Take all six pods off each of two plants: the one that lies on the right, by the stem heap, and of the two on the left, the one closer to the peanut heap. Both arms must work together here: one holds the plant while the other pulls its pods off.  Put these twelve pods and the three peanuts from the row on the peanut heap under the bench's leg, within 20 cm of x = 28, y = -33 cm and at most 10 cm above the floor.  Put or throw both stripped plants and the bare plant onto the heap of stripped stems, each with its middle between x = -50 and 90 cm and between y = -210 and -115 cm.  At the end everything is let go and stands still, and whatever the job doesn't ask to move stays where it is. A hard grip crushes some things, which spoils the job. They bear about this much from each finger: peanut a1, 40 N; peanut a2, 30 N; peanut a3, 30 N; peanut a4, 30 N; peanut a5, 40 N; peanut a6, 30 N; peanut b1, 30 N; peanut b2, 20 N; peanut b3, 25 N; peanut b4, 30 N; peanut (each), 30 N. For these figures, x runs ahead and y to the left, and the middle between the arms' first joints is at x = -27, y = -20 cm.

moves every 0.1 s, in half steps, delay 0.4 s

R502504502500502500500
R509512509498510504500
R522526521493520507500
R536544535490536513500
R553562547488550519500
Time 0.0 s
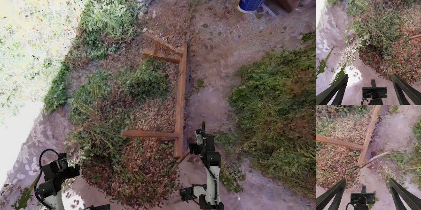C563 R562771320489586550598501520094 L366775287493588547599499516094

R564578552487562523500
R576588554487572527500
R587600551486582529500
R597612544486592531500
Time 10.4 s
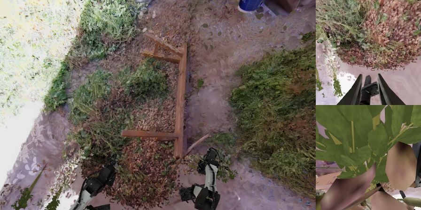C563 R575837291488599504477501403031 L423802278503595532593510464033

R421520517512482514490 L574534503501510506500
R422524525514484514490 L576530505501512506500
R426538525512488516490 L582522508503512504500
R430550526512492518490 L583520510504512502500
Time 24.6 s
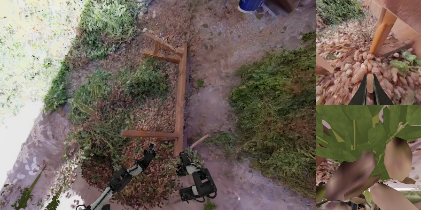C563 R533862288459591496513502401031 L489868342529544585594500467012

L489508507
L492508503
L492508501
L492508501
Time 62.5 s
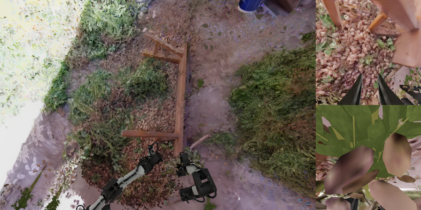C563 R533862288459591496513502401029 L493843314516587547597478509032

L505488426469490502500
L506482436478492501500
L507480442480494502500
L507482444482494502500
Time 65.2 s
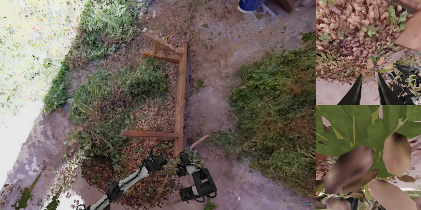C563 R533862288459591496513502401029 L497839294514598514593483533032

L500506502
L500506500
L500506500
L500506500
L498506500
L500514502
L500524502
L503548506498496500500
L507572509498494500500
L511580511498494500495
L513582512498494500495
L511580509
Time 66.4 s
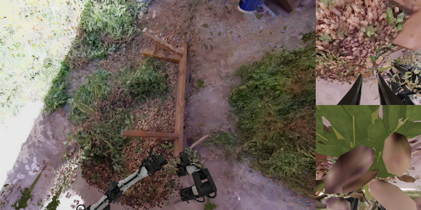C563 R533862288459591496513502401029 L497838295515598515593481533032

L505588507496496503500
L500584502495496505500
L496576500493496507500
L496566500495496507500
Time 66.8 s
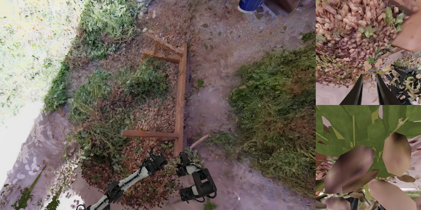C563 R533862288459591496513502401029 L499841296517597516592478534028

L496562500495498507500
L496560500495498505495
L496560500495498507495
L494554497495498507494
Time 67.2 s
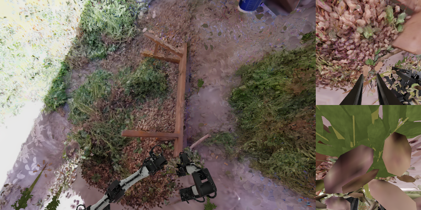C563 R533862288459591496513502401029 L499845296518597517591477534028

R496498500 L492542497495498505494
R492494503 L494524499498500504494
R491494505 L498504500500500500494
R493496505 L502488504500500498494
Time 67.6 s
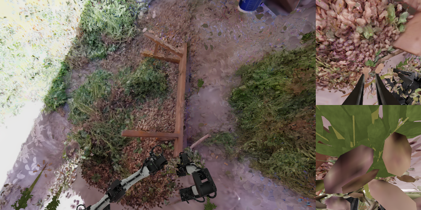C563 R534863288461592496513501401029 L500848297517597516591478535023

R493496505 L502488502500500498495
R495496505 L500488502
R495496505 L500488502
R495496505 L500488502
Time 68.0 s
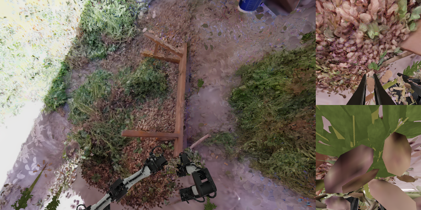C563 R534863288461592496513501401029 L499854296514598514592482536014

R495496505 L500488502
R495496505 L499488508
R495496505 L497488512
R496496503 L494486519
R495498505 L491486525
R498498504 L490488529
L490490531
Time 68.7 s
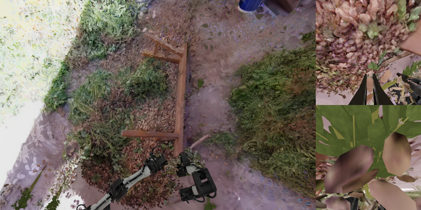C563 R534863288460592495513501401029 L499854296514598514592481536011

L491492527
R504502497 L490494529
R504502497 L489496527
R504502498 L490502515502504504500
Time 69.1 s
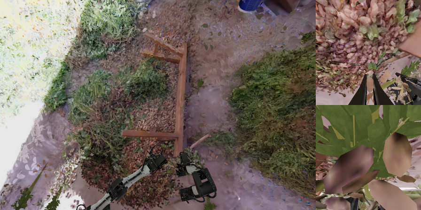C563 R533862289459591496512501401029 L498853298515598513591481537011

R504502498 L494510503499506506500
R504502498 L496512498499506506500
R504502498 L495518495499506506500
R504502498 L491522493499506508500
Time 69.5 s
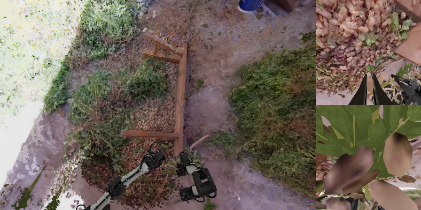C563 R533862289458591496512501401029 L497850302517597515590478538011

R502502498 L491522493499506508500
L491522493499506508500
L491522493497504508500
L493520493497502506500
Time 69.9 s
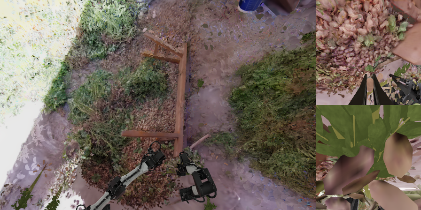C563 R533862289458591496513502401029 L498849304518597516590477538011

L493514495
L496504498
hold
hold
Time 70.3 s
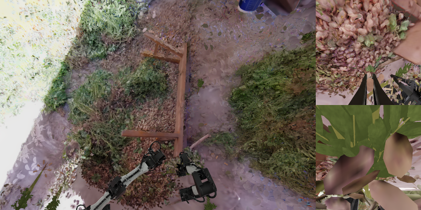C563 R533862288458591496513502401029 L497850303517597515591479536011

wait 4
L511500511508504501500
L521504525516508504500
L537508547530514506500
L551506565539518507500
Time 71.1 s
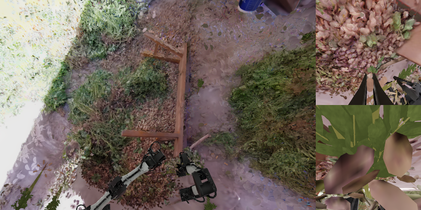C563 R533862288459591496514502401029 L496852303515598514591480536011

L550502567545522508500
L550498569549524508500
L538494567551526508500
L539488577558526503500
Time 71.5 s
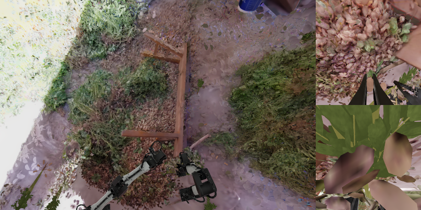C563 R533862288459591496513502401029 L497853306514597519592481534011

L533484579560526501500
L527478578563526500500
L530446582565528494500
L535412591570528486500
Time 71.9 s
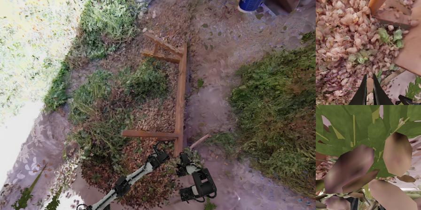C563 R533862288459591496513502401029 L501858315509592537597484517011

L544386584561520479500
L532394582561520479500
L518398587565520480500
L493402588569522482500
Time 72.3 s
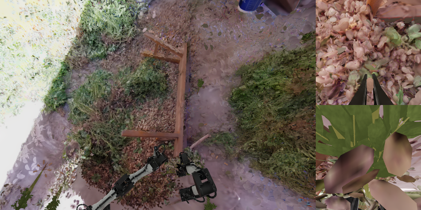C563 R533863288460591496513502401029 L497872319505586551600495500011

L476406596572520485500
L455410601572518487500
L437416605570514488500
L446418596556506487500
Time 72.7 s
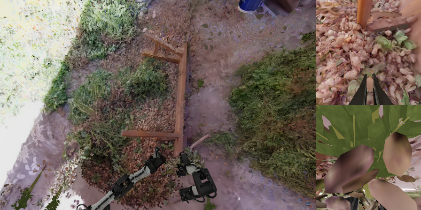C563 R533863288460591496513502401029 L498871323514575564598496483011

L461436590546500487500
L480454580536498488500
L501460559528500487500
L519478541522502487500
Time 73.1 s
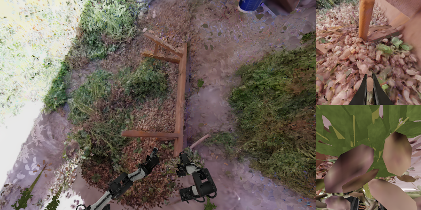C563 R533863288460591496513502401029 L494869327525560576595500469011

L526480537518502486500
L528484538516502486500
L524488533514502488500
L518492530512502487500
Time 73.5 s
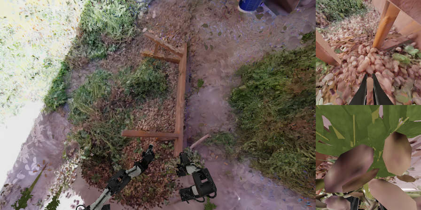C563 R533863288460591496513502401029 L485868337525550583595505469011

L517496528509502489500
L513500528507502489500
L511504527507502489500
L509506525505502491500
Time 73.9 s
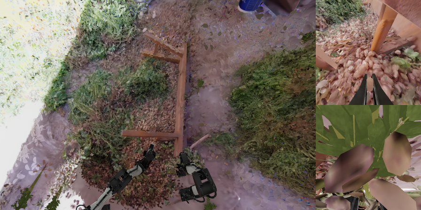C563 R533863288460591496513502401029 L488868340526547585595505469011

L508506521503502490500
L504506519503502490500
L502506516503504492500
L502506514503504492500
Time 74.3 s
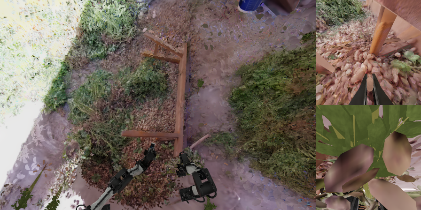C563 R533863288460591496513502401029 L489869341526544586595504469011

L502506514503502492500
L502506514503502490500
L502506514501502492500
L501506512501502492500
L501506512501502492500
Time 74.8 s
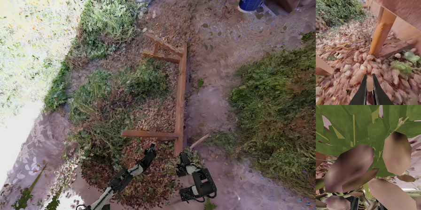C563 R533863288460591496513502401029 L490869342526543586595504469011

L501506512501502492500
L501506512501502492521
L501504512501502492521
L493498507501500494512
L486492502
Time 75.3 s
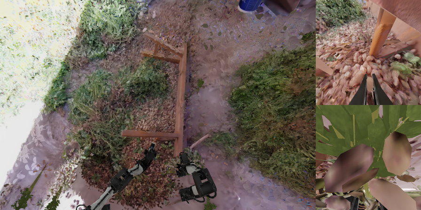C563 R533863288460591496513502401029 L490869343526543587595504469011

L481472488
L477450473
L487428454492492497500
L509404443487486492500
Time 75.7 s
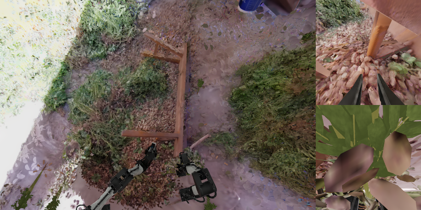C563 R533863288460591496513502401029 L492868342529542586594502467031

L535388442484480484500
L560372435485478474500
L566370436486476468500
L561370443486472464500
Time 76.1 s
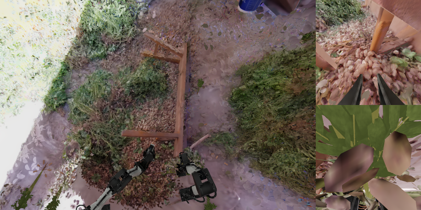C563 R533863288460591496513502401029 L487868338527546585595504468031

L555374448486468462500
L551376446486468462500
L550380440484468462500
L548382433483468460500
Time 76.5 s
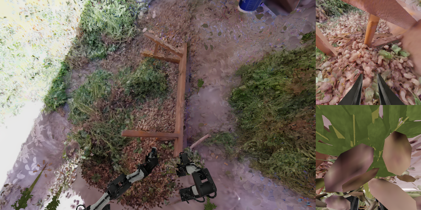C563 R533863288460591496513502401029 L493861326522556580597498475031

L545386429483466460500
L543388427483466460500
L540394422483466460500
L536400418481466459500
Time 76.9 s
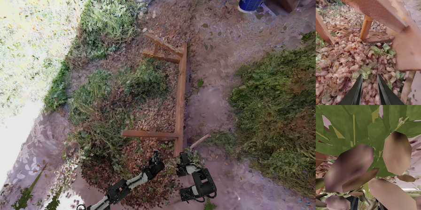C563 R533863288459591496513502401029 L499855316518563575598487488031

L532406415481466457500
L533410413479466457500
L531418411477466455500
L533422409475468455500
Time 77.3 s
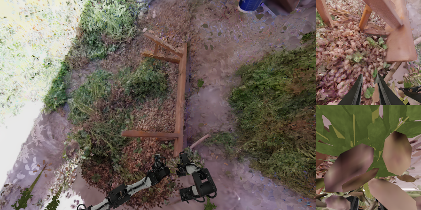C563 R533863288459591496513502401029 L505851304515571569597475504031

R500500504 L534434399473470454500
R499500506 L537444394473476456500
R499500508 L531450411478482463500
R499500508 L522462416478486469500
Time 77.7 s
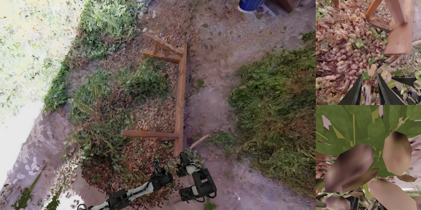C563 R533863288460591495514501401029 L506850294512575565593468520031

R499500506 L513468425479488473500
L507462440483488476500
L510450455487488474500
L515440461491490475500
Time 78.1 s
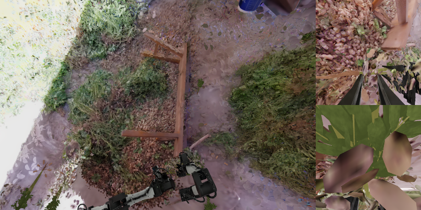C563 R533863288459591495514501401029 L510848282516579559582456537031

L518438466493492477500
L520440466495492477500
L518442466494494479500
L517446462494496479500
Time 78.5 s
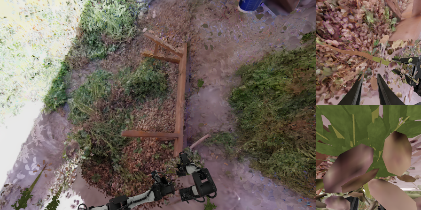C563 R533862288459591496513502401029 L509852275516583553578457545031

L515448460494498481500
L516448464494498481500
L518450470496500483500
L517450474496500485500
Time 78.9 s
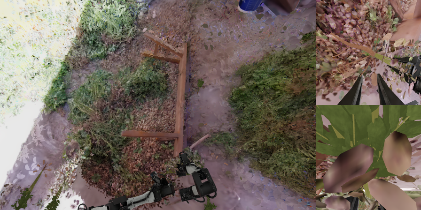C563 R533862288459591496513502401029 L509852273516584552575455549031

L515448480498502486500
L516446484498500486500
L514446484498500486500
L516446488500500486500
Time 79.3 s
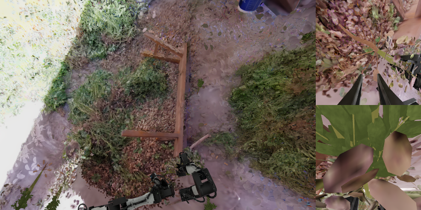C563 R533862288459591496513502401029 L509852270517584551573454551032

L511456491501500488500
L504476497
hold
L496512502
